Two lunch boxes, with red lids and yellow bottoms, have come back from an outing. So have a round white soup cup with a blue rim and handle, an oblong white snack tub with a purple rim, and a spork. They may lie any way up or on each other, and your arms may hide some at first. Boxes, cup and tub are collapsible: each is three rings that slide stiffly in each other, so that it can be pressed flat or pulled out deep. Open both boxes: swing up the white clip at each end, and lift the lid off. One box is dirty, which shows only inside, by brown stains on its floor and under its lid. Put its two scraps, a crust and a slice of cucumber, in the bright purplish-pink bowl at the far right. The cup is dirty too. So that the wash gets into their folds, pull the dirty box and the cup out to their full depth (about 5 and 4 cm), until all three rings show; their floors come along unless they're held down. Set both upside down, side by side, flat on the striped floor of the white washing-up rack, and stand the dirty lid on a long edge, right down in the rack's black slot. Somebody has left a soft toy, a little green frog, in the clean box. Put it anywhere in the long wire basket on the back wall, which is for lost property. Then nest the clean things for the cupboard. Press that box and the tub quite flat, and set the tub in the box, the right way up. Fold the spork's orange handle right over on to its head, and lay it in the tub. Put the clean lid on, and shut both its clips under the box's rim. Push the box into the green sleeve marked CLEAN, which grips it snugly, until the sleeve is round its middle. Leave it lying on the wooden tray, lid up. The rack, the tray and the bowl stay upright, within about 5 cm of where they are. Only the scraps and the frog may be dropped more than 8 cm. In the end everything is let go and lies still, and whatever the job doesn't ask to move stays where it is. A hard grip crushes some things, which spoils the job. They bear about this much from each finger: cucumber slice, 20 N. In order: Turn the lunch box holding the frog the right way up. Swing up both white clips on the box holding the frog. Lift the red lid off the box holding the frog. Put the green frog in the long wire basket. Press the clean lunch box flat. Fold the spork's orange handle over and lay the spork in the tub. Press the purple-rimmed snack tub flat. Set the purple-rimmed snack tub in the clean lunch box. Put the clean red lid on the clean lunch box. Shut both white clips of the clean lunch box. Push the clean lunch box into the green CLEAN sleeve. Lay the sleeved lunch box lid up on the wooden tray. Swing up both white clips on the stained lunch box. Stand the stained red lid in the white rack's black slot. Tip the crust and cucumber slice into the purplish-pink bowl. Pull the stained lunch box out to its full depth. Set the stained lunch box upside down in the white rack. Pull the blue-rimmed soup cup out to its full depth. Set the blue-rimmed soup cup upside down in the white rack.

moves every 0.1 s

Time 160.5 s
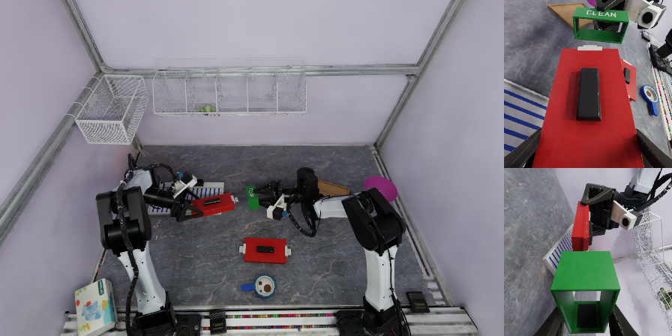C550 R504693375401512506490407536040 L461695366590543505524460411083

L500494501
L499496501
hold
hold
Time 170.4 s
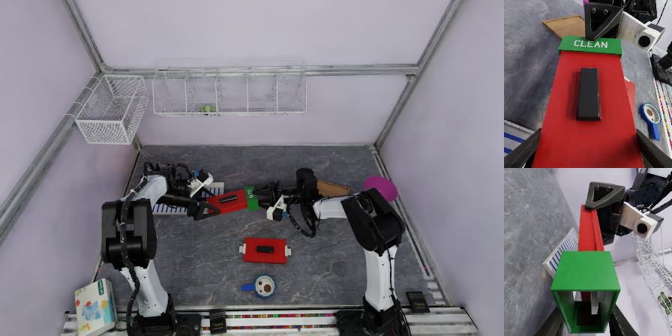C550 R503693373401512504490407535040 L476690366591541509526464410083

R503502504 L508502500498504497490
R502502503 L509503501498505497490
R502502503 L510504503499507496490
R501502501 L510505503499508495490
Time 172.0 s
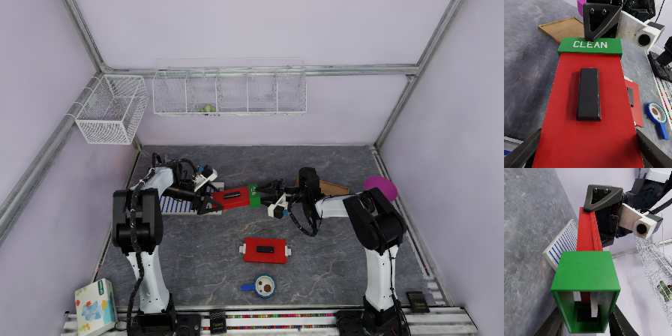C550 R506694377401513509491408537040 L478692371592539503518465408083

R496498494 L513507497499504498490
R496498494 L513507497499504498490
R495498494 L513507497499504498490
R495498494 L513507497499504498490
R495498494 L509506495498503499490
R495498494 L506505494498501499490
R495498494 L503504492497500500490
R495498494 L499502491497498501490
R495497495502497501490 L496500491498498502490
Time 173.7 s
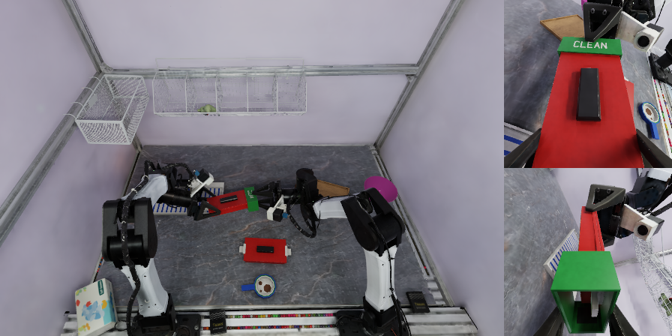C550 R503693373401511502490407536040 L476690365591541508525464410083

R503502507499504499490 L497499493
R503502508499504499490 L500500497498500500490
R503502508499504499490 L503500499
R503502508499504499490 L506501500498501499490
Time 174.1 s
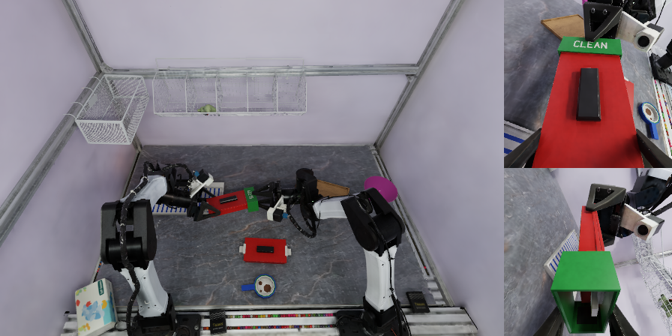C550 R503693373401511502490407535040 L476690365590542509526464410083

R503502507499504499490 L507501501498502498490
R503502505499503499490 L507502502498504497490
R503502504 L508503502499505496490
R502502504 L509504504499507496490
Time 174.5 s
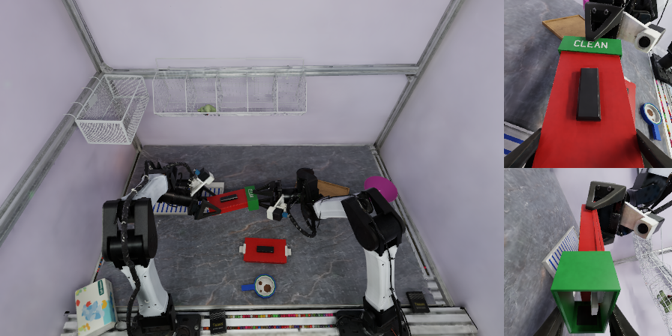C550 R503693374401512505491407535040 L476690367590542508525464410083

R501502501 L509505503499508495490
L509505503500508494490
R499500498 L510505503500508494490
R499499496 L511506502500508495490
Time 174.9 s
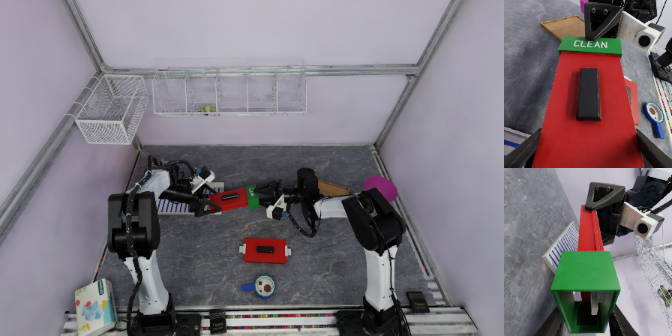C550 R504694376401513508491407536040 L477691369591540505521464409083

R498499495 L512506502500507495490
R497498494499497501490 L512506501500506496490
R496498493500497501490 L513506499499505496490
R497498494500497501490 L515506499499505497490
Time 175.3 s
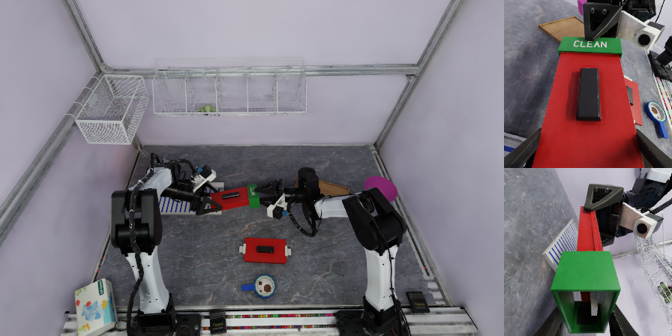C550 R505694377401513509491407537040 L478692371592539503518465408083

R498498495500497501490 L517507499498505498490
R498498495 L516507498498505498490
R497498495 L515507498498504498490
R496498495 L513507498498504498490
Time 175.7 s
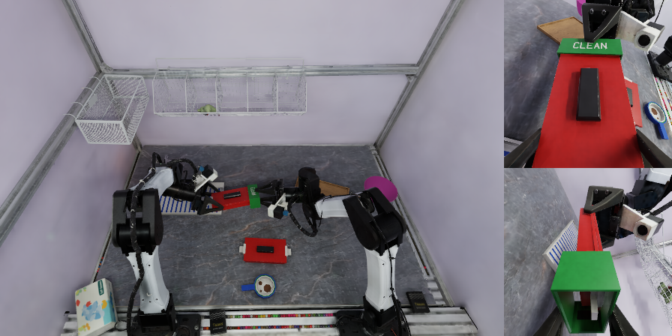C550 R505694376401513508491408537040 L479692371592539502517465408083

R497499496 L512507498499504498490
R497499496 L512507498499504498490
R497498496 L512507498499504498490
R497499496 L511507498499504498490
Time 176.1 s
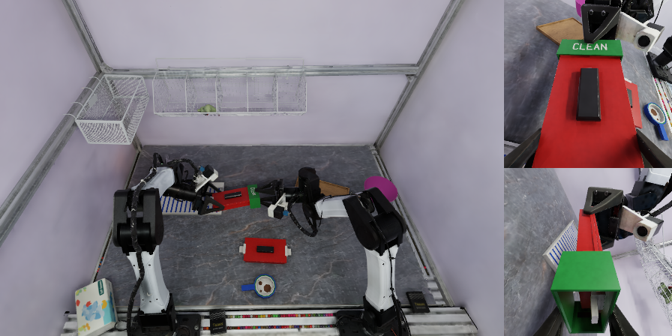C550 R505694376401513508491408537040 L480692371592538502516465408083

R497499497 L509507498499503499490
R497499498 L507507499
R498499499 L504506499
L500506499
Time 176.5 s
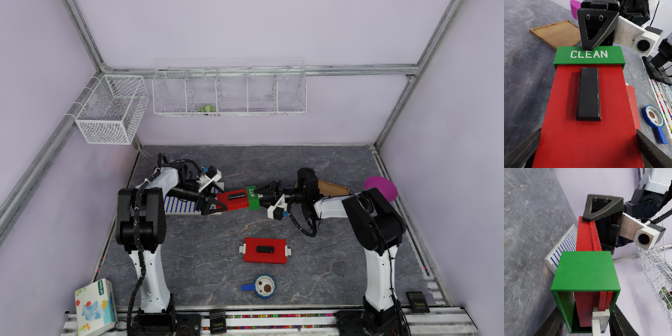C550 R504694375401513505490408537040 L483692370593536499513464408083

R501500503 L497506500
R502500503 L496505500
R502500503 L496505500
R502499503 L496505500
R502499503 L496505500
R502499503 L497505500
R501499503 L497504500
R501499503 L497504500
R501499503 L497504500
R501499502 L497504500
R501499502 L497504500
R501499502 L497504499
L498504499
L499504499
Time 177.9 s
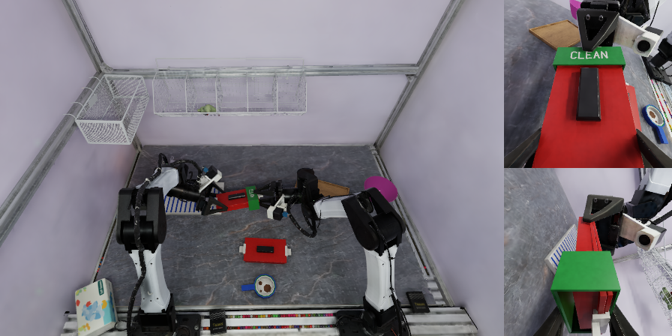C550 R504694375401513506490408537040 L483692370593536499513464408083

L499503499
R500498500 L499503499
R500498500 L499503499
R500498500 L497505498500500500490
R500498500 L495507497
L494509496500499499490
R500498500 L495509495
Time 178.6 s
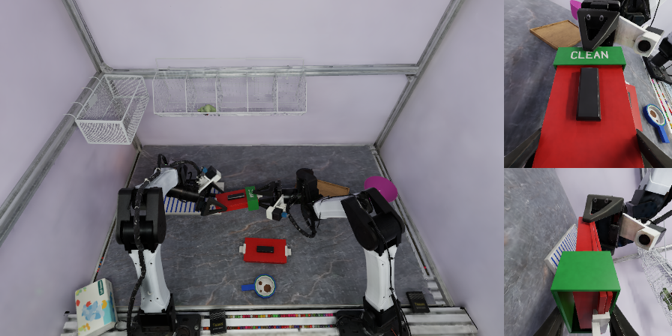C550 R503694374401513506490408537040 L482693370594535500513464407083

R501498500 L499508495
R502497501 L503506497
R501497501 L505502498
R501497501 L504501499
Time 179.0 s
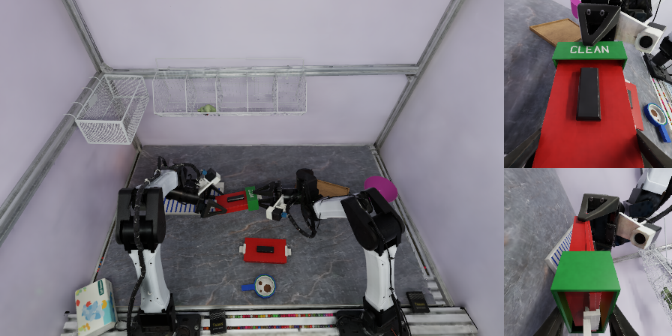C550 R503695375401513506490408537040 L482695370594535500513464408083

R501497500 L502500499
R500497500 L502500499
R500497500 L502500499
R500497500 L502500499
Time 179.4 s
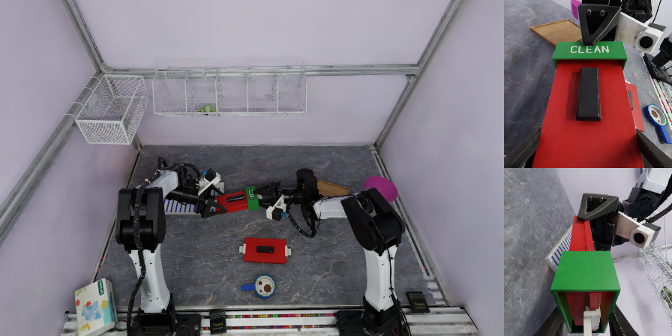C550 R504695375401513507490408537040 L482695370594534500513464408083

R500497499 L502500499
R500497499 L501499498
R499497499
R499497499
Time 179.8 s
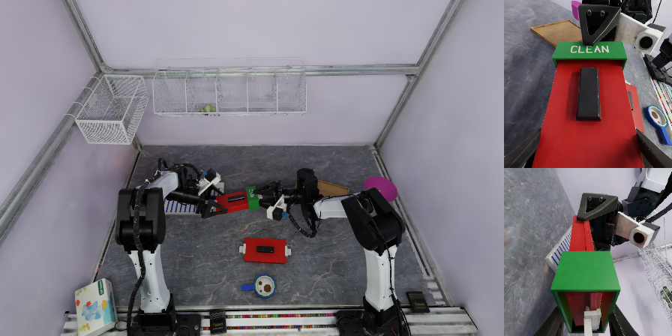C550 R504695375401513506490408537040 L482695370594534501514464408083

R499497499
R499497499
R499497499
R499497499 L502498500
R499497499 L504497501
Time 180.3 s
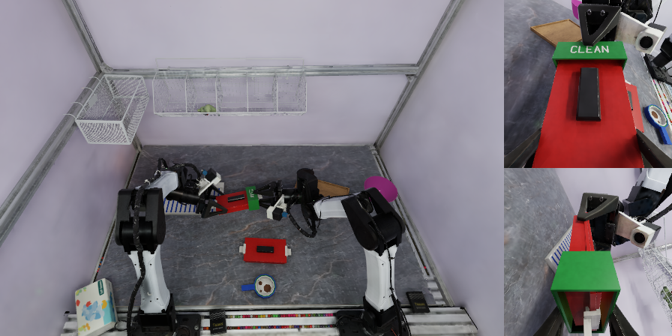C550 R504694375401513506490408537040 L482695370594535501514464408083

R499498500 L505495502499501501490
R499498500 L507494503
R499498500 L508492504500502502490
R499498500 L509491504
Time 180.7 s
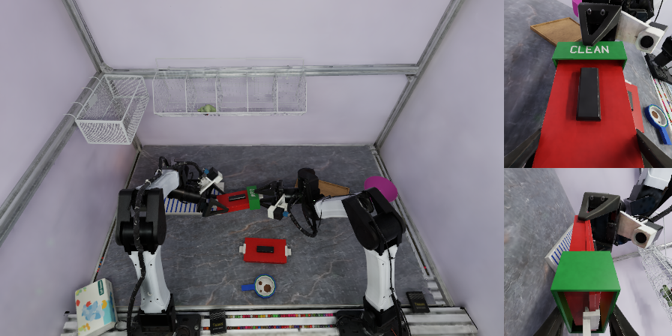C550 R505694375401513507490408538040 L483694370593537500515464408083

R499498500 L510491504
R498498499 L511492503
R497498498 L512492502499501499490
R497498498 L514491503
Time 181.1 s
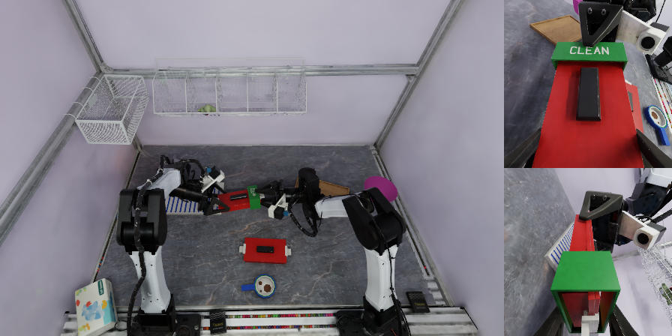C550 R505694376401513507491408538040 L484694371592539500515463408083

R497499498 L515491504
R497498498 L516491504
R496498498 L518490505501502498490
R495499497 L520489505
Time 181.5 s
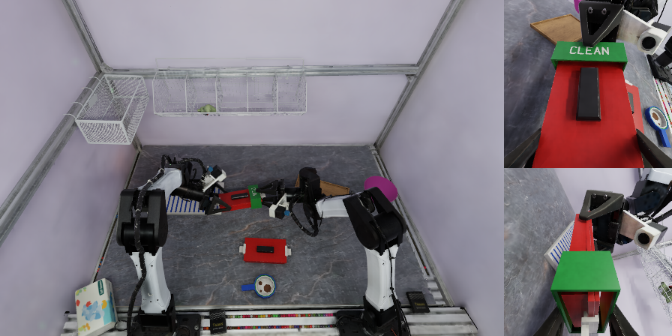C550 R506694376401513507491408538040 L485693371592540500516463408083

R494499497 L520489505
R492499496 L521489504501502498490
R491499495 L523490504
R490500494 L523490504501502498490
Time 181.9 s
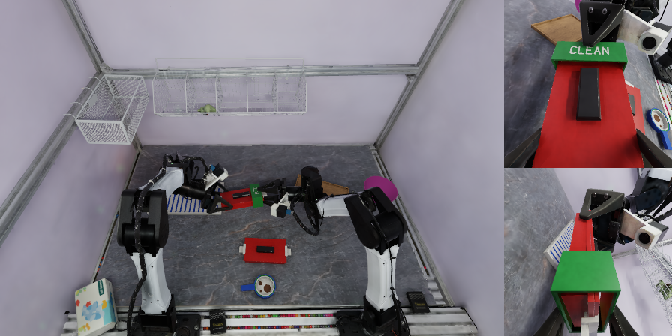C550 R508694377401512508492408537040 L487693372591541500517464408083

R489500493 L524490504500503498490
R487500492 L500500500500500500490
R486500491 L500500500
R486500491
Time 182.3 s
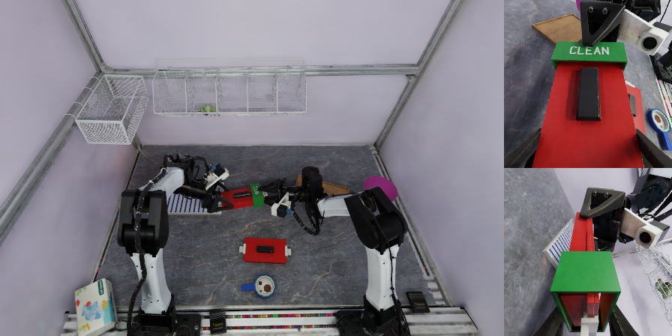C550 R508694378401512508492408537040 L487693372591542501517464408083

R487500492 L502500500
R488500492 L503500500
R488500492 L503500500
R488500492 L501499498499500498490
R488500492 L499498496499500497490
R488500492 L499497495499500496490
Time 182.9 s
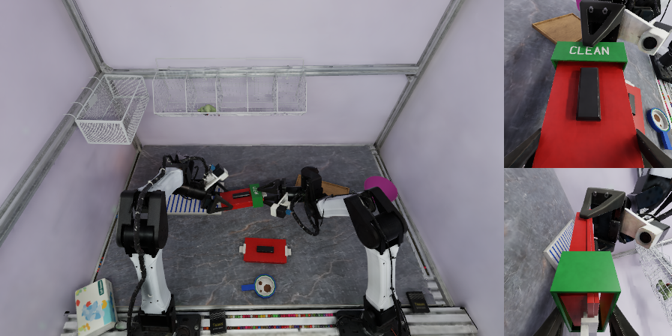C550 R507694377401512508492408537040 L486693372591542501518464408083

R489500493 L503496497499500496490
R491500494 L507495499499501496490
R492500495 L508495500499501496490
R492500495 L511494501499501496490
R492500495 L514493502499501496490
R492500495 L515493502499501497490
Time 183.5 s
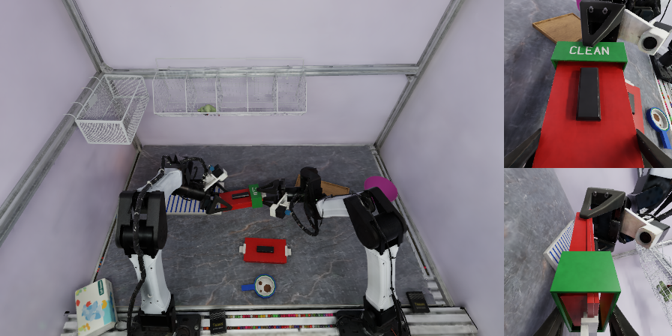C550 R507694377401512508491408537040 L486693371591542501518464408083

R492500495 L518492503499501497490
R491500495 L520491504499501497490
R490500494 L521491504499501497490
R489500493 L522491504499501496490
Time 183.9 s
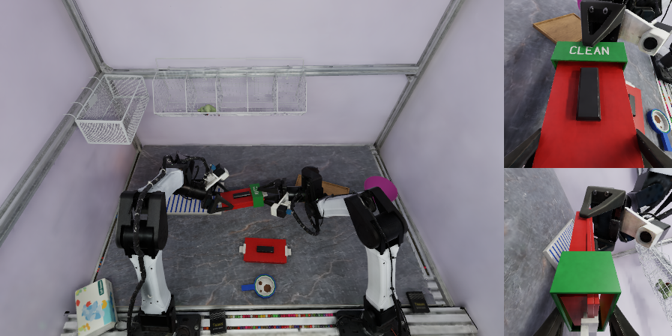C550 R508694378401512508492408537040 L487692372590543502519464409083

R488500492 L524491503499502496490
R487500491 L524491503499502496490
R486500490 L525491502499502495490
R485500489 L527491502500502495490
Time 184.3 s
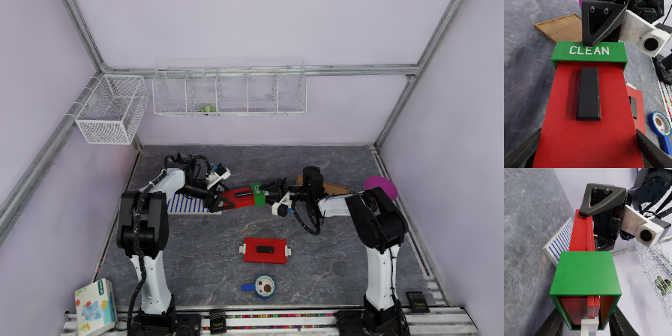C550 R509694379401512510492408538040 L488692373590543502520464409083

R484500488500497499490 L527491501499502494490
R483500487500496499490 L528491500499502494490
R481500486500496500490 L530491500500503493490
R481500484500495500490 L530491500500503493490
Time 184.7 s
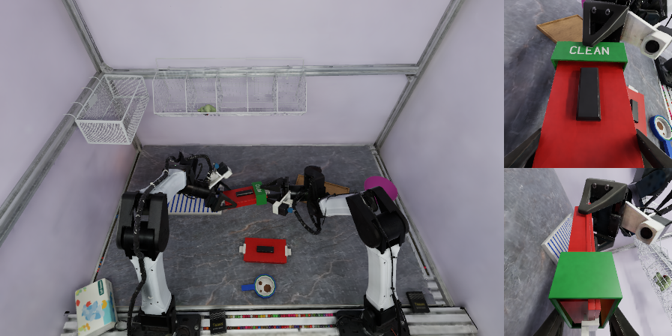C550 R510694380402513512493408538040 L489692374590544504522463410083

R479500483500495500490 L531491500500504493490
R478500482500494500490 L533490499500504492490
R478499481500493500490 L533490499501505492490
R477499479500493500490 L532490498501505492490
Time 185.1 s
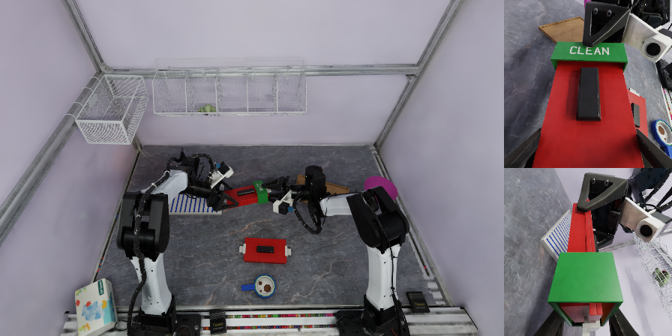C550 R511694382402513514493408538040 L491692375590543505523463410083

R476499478500492500490 L530490497501506493490
R475499477500492500490 L529490496501506493490
R474499476500491500490 L528490495501506493490
R474499476500491500490 L528490495501506493490
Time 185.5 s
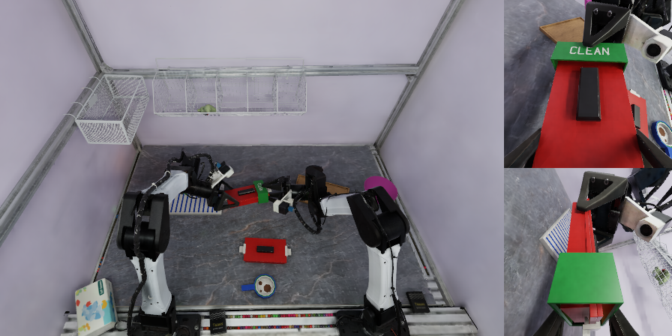C550 R511694382402513515494408538040 L491692375590543506524462410083

R474499476500491500490 L528490495501506493490
R474499476500491500490 L528490495502506493490
R474499476500491500490 L528490495502507493490
R474499476500491500490 L528490496502507493490
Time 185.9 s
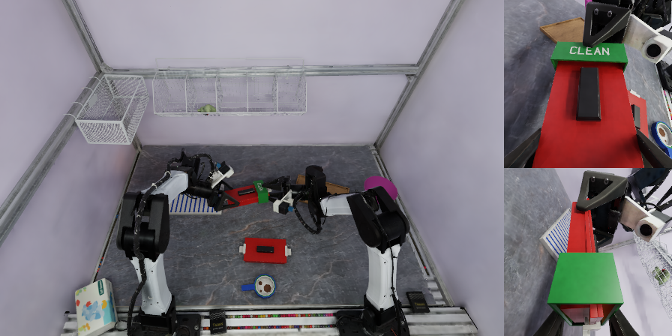C550 R511694382402513515494408538040 L491692375590543506524462411083

R474499476500491500490 L528489496502507493490
R474499476500491500490 L528489496502507493490
R474499476500491500490 L527490496502507493490
R474499476500491500490 L527490495502507493490
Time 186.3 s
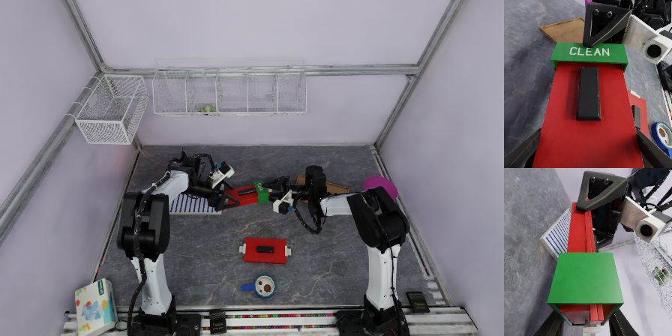C550 R511694382402513515494408538040 L492692375590543506524462411083

R474499476500491500490 L527490495502507493490
R475499476500491500490 L526490495502507493490
R482499481500493500490 L520490496501506493490
R494499492500497500490 L510490501501503493490
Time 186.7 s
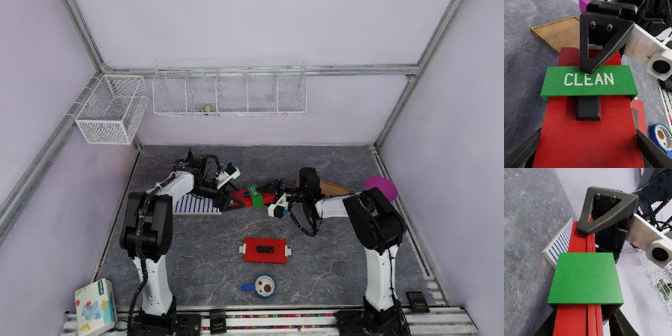C550 R506694377401513510492408537040 L496692373590543503521463410083

R495499493500497500490 L509490501501503493490
R495499493500497500490 L510490501501503493490
R495499493500497500490 L508490499501501494490
R495499493500497500490 L507491497501499495490
R495499492500497500490 L506491495501497496490
R495499493500497500490 L505492493500496497490
R495499494 L504492493500495498490
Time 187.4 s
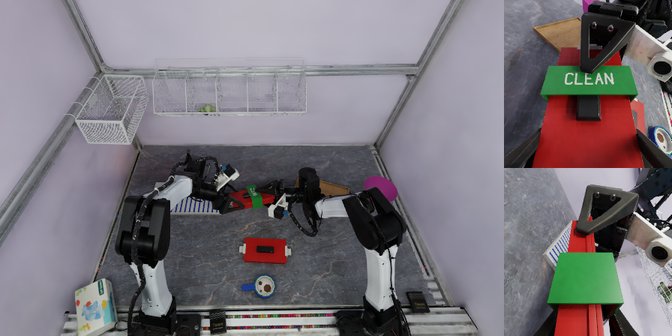C550 R505694376401513508491408537040 L496692372590544507526463411083

R496500496 L504493494500495498490
R497500498 L503494494500495499490
R499500499 L503495494500495499490
L504495496500497499490
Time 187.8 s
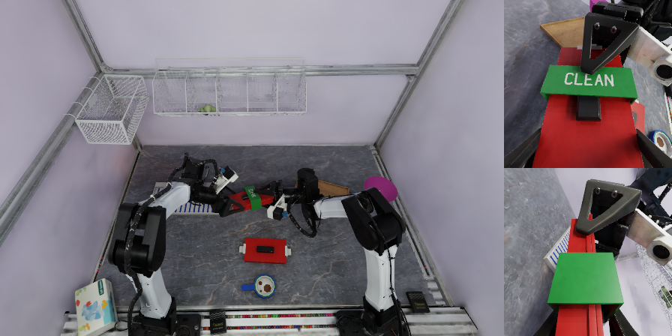C550 R504694375401512506491407537040 L495692370588546513532463413083

L504496498
R502500503 L505496500
R502500503 L505496500
R502500503 L505496500
R502500503 L505496500
R502500503 L505496500
R502500503 L505496500
R500500502 L504498500
R499500501500500500490 L503500500500500499490
L503500500
L503500500
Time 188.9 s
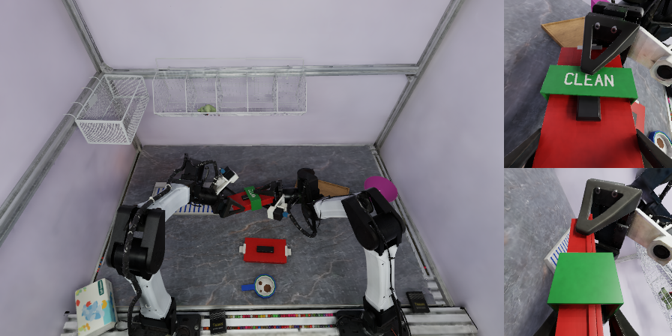C550 R504694375401512505490407536040 L495692369588546514533463413083

R499500501500501500522 L503500500
R499500501500501500522 L503500500
R500500501500501500520 L503500500
R502503500 L503494501500502496490
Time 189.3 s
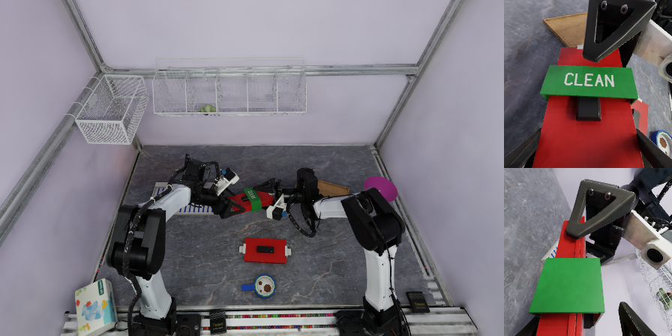C550 R503693375401512506491407535061 L495694369586549515535464414083

R502503500 L503494500500502496490
R502503500 L503494500500502496490
R502503500 L503494500500502496490
R502503499 L503494500500502496490
R502503498499499499500 L503494500500502496490
R516502497 L503494500500502496490
R531501495498498499500 L503494500500502496490
R530502494498498499500 L503494500500501497490
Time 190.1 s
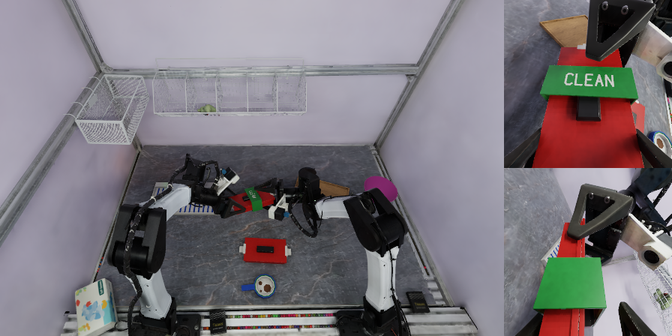C550 R506691374401511505491406534061 L496692369588546513532462413083

R535504495497498499500 L500497501
R536508498496500498500 L497501502
R538511498495501497500 L495503502500498503490
R529513497494501497500 L496503502500498503490
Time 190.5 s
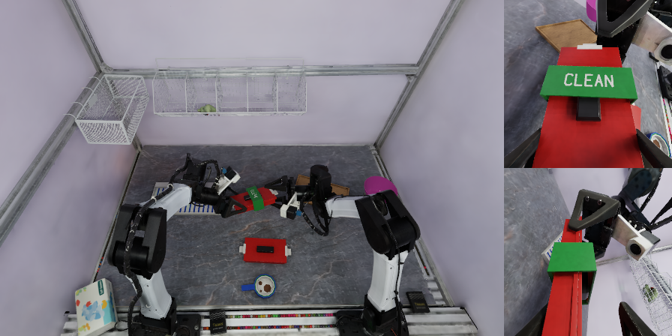C550 R514688374401510505492405531061 L497691369589544512530462413083

R524515496494500497500 L496503502500498503490
R522515497494500498500 L497503501
R524514497494501498500 L498502501
R523514497494501498500 L498501501
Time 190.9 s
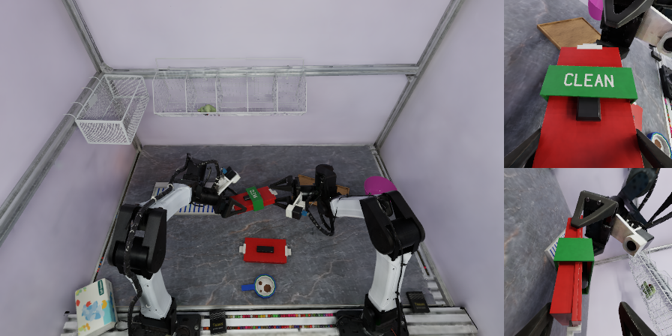C550 R518688374401510505492405531061 L497692369588545512532462413083

R521513497494501498500
R519512497494501498500
R519512497494501498500
R520512497494501498500
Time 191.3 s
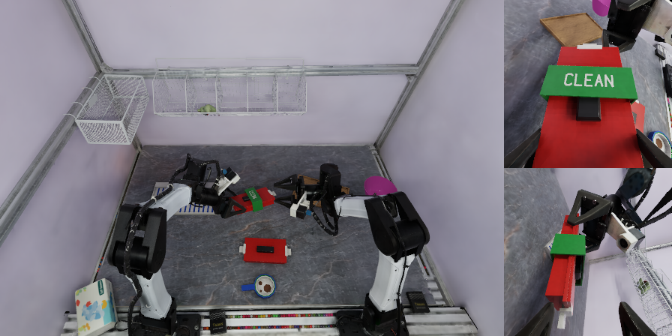C550 R522686375401509506493404528061 L496693369587548513534461414083

R516516495492500498500 L501496500502501498490
R512522494489500497500 L502493501503502497490
R509524493488500497500 L503493501503502496490
R508524494488500497500 L503493501503502496490
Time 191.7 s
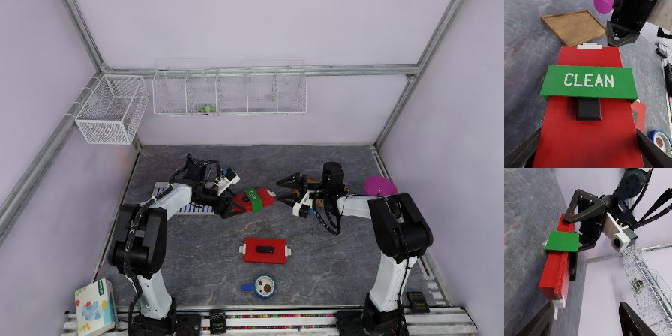C550 R523685375401509506493404526061 L496694369586549513535462414083

R508523494488500497500 L503494501503502497490
R508523494488500497500 L503494500502502497490
R507522495489500497500 L502495499502502497490
R505518495491500498500 L502496499
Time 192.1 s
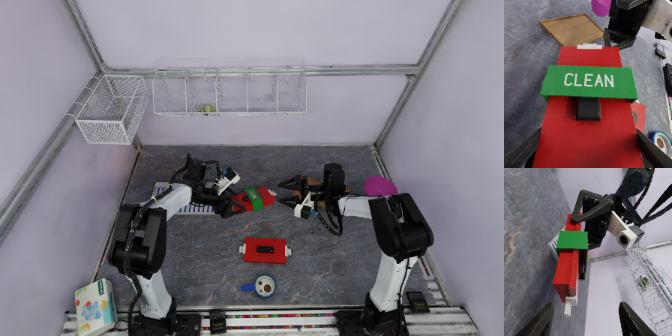C550 R525688374401511506492405531061 L496693369587547513533463413083

R502514497493500499500 L501497500
R501511498495500499500
R500507500497500499500
R500505500
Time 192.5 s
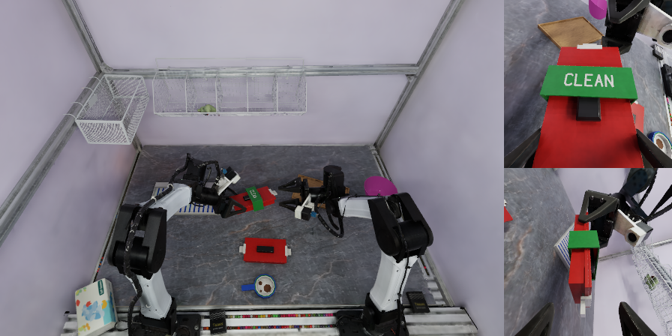C550 R525690373401512505490407536061 L496692369588546513532463413083

R500502501
hold
hold
hold
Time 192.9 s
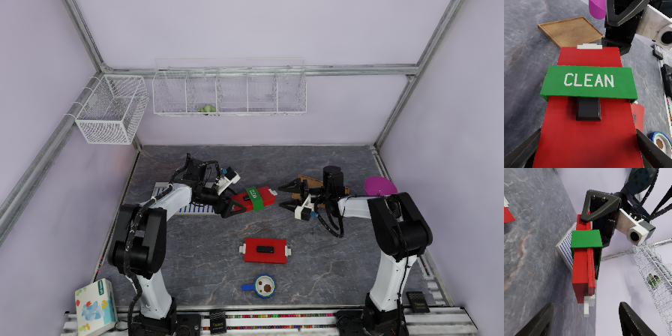C550 R525691373401512505490407536061 L496692369588546513532463413083

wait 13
R514499498488512499500 L500499502501500500490
R527499496475523498500 L500499504503500500490
R539498489466532496500 L520512507513506502490
R541492489465535495500 L540525509524513503490
